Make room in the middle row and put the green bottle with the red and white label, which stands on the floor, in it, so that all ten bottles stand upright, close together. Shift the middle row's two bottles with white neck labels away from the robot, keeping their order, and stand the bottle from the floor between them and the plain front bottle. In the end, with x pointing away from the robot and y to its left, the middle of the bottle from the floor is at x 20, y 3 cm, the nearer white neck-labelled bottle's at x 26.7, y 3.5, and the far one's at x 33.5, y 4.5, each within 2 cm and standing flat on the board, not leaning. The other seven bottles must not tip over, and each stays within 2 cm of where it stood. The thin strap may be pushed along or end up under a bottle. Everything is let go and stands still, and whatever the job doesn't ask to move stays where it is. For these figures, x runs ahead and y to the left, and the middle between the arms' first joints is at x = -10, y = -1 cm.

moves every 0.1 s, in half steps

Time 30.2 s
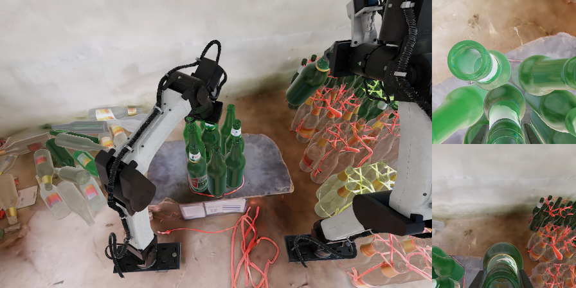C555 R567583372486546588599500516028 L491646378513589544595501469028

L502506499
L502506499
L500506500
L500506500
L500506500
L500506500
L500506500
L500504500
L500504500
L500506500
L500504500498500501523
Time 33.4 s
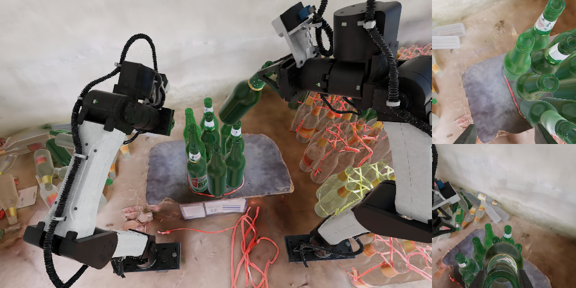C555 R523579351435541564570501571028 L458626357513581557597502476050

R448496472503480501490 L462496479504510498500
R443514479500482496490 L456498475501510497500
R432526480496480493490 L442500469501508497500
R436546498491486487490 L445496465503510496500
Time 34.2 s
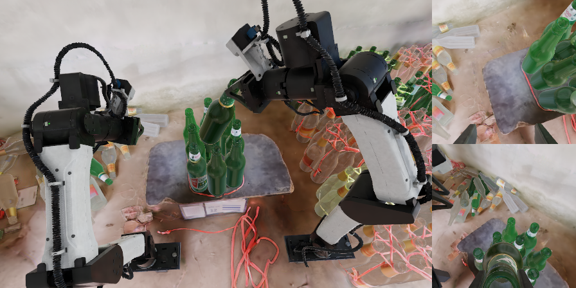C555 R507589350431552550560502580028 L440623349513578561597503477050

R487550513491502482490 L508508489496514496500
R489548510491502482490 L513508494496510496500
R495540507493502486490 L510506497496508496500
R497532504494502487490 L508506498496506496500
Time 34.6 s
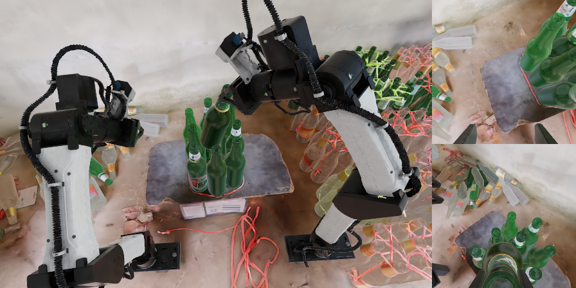C555 R504595352434558548560502580028 L440623348515578561596502473050

R501526502496502488490 L508506498496504496500
R499528503495502489490 L506504499
R499530503494502487490 L503504501
R499532503494502487490 L502504504
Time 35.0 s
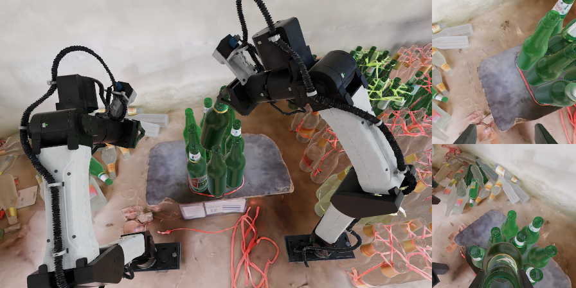C555 R502597353435560547560502580028 L441623348517579559596501472050

R503528501495502489490 L500502504
R505520497497502490490 L500502504
R509516496497502490490
R507516496497502490490
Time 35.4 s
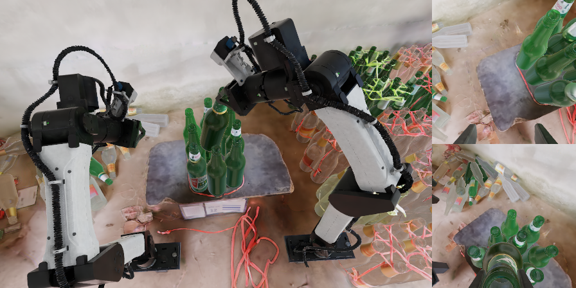C555 R502598354436561547560502580028 L441624348518579559596500471050

R509516496497502490490
R509516496498502492490
R509514496496502493490
R507510496
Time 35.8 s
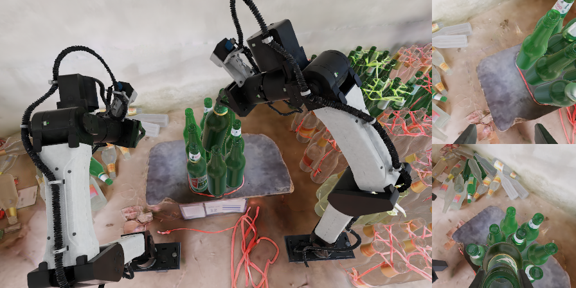C555 R502599354437563547560501580028 L441624348518579559596500471050

R505508497
R504504498
hold
hold
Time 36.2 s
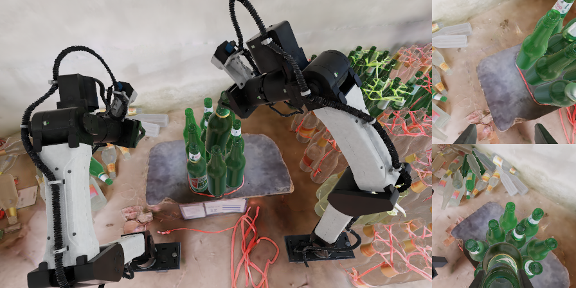C555 R503600353439564546561501579028 L441624348518579559596500471050

R498496501
R498496501
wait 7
R490516507498500496490
R481534516495500494490
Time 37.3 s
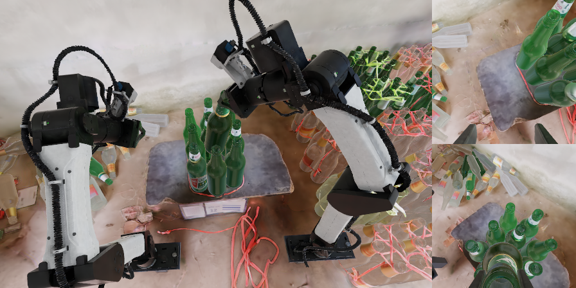C555 R503601353439565546561501580028 L441624348518579559596500471050

R474554524490500489490
R468570530487500484490
R464584531484500481490
R463594530484500481490
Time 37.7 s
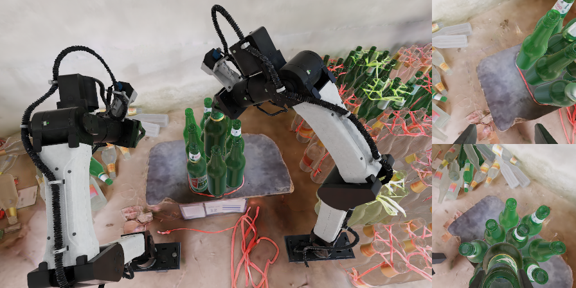C555 R498610358444571542561501579028 L441624348518579559596500471050

R476570519488500486490
R485572510493492490490
R488576508497486495490
R495560503498486496490
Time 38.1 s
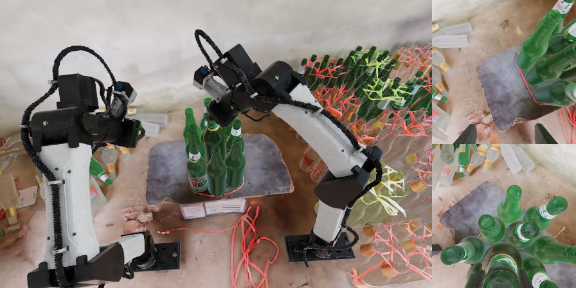C555 R494626361450579535559501581028 L441624348517579559596500472050

R501546493502482504490
R505528488506478513490
R509518487506482513490
R511522490505482511490
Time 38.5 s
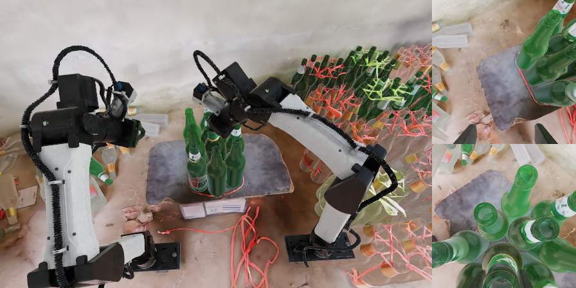C555 R494636360448580531552501585028 L441624348517579559596500472050

R505518493505482511490
R506520490504482512490
R509516491504486512490
R509508491504490512490
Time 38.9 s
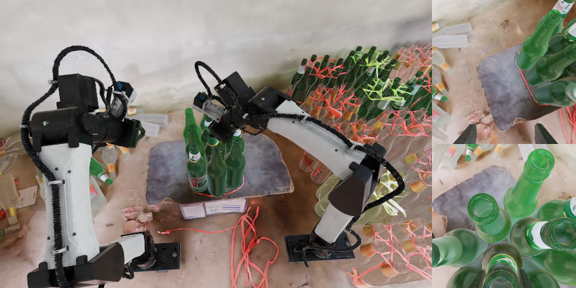C555 R493644361446580528547501588028 L441624348517579559596500472050

R508498489505492511490
R508490489505492511490
R511488490504494512490
R513488489502494508490
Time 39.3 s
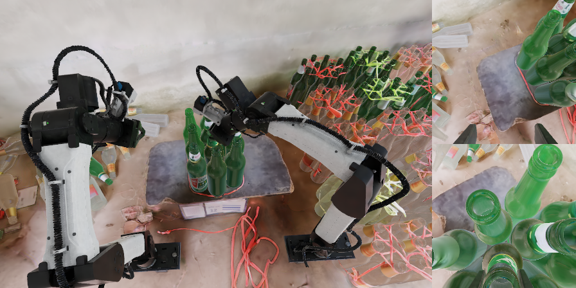C555 R493646361444578528545500589028 L441624348517579559596500472050

R513488489502496508490
R511488490501496506490
R513488489501496506490
R512488492501496506490
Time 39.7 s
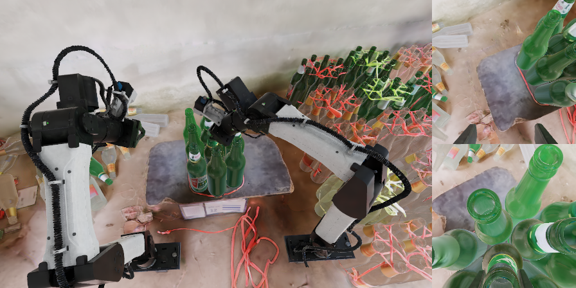C555 R493646361443578528545500589028 L441624348517579559596500472050

R512488492501496506490
R511494490
R507500492
R504506494
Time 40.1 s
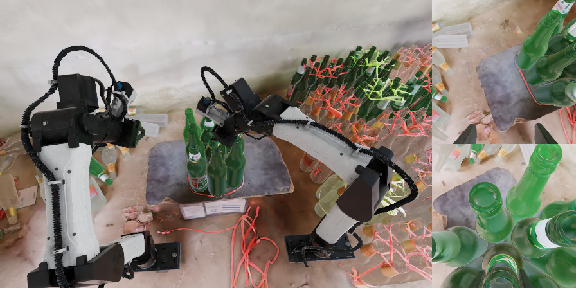C555 R494646360442576528544500590028 L441624348517579559596500472050

R500506496
R501506497
R501506497
R501506497
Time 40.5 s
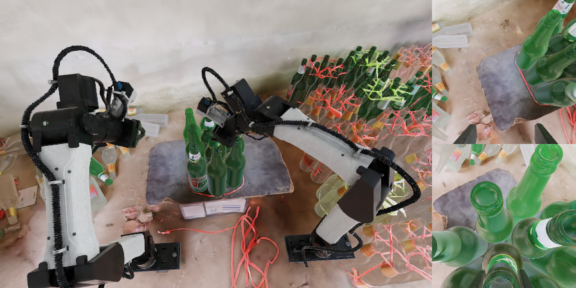C555 R494646360441576528543500590028 L441624348517579559596500472050

R501506497
R501506497
R501506497
R499506498
R499506498
R499506498
R499506498
R499506498
R499506498
R499506498
R499506498497500499514
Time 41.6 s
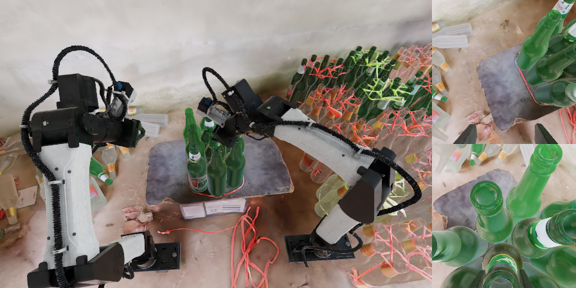C555 R494646360441575528543500590028 L441624348517579559596500472050

R499506498497500499512
R499504498497500499511
R509514496495502494500
R513518494494502492500
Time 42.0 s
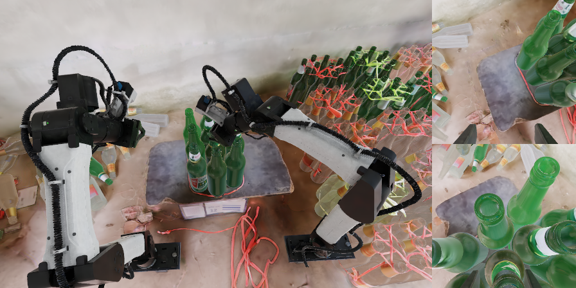C555 R493644360438573529542500591039 L441624348517579559596500472050

R513518494494502492500
R530496485494502492500
R549472478494502492500
R572444466494506492500
R588414461497508495500
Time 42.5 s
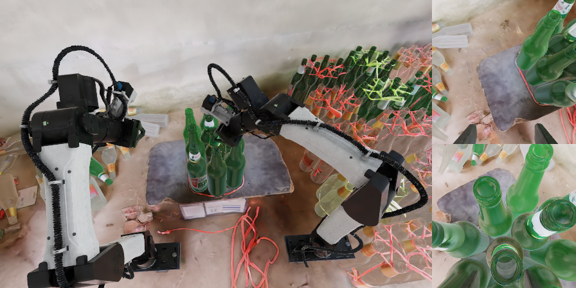C555 R499641358440575528545502590039 L441624348517579559596500472050

R602404458500518496500
R613414457498528492500
R600448463495530489500
R580474476491528487500
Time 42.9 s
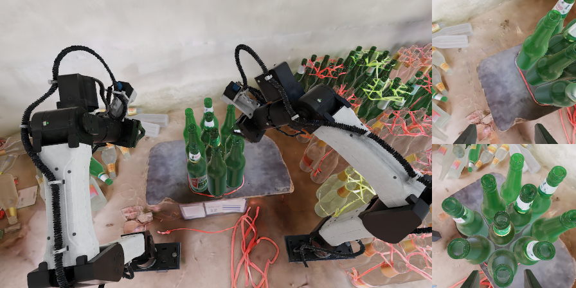C555 R512626352441573535552501586039 L441624348517579559596500472050

R561494487491524487500
R547500496492522488500
R541496497495520489500
R538488496498518492500
